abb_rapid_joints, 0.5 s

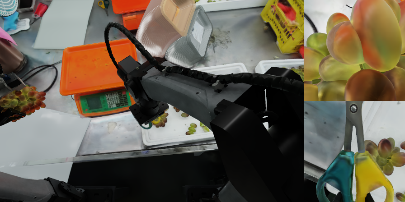R joints 39 104 68 -53 -3 6, 245 0 118, -2 6 -100, 55 -83 -6, 25. L joints 48 107 79 -57 20 99, 284 441 159, 31 -17 -93, -76 -63 -14, 85. Camera 50 -29 654, 43 3 -90, -1 -100 -4
T_ROB_R: MoveAbsJ [39.1,104.2,68.1,-52.7,-3.4,5.7], vmax, fine, tool0;
T_ROB_R: g_MoveTo 24.7;
T_ROB_L: MoveAbsJ [48.2,106.8,79.1,-57.4,20.2,98.9], vmax, fine, tool0;
T_ROB_L: g_MoveTo 84.8;

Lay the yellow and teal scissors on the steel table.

T_ROB_R: MoveAbsJ [45.1,112.3,73.2,-49.6,-4.9,-2.6], vmax, fine, tool0;
T_ROB_R: g_MoveTo 18.7;
T_ROB_L: MoveAbsJ [54.1,110.5,71.7,-50.6,22.5,106.1], vmax, fine, tool0;
T_ROB_L: g_MoveTo 81.0;
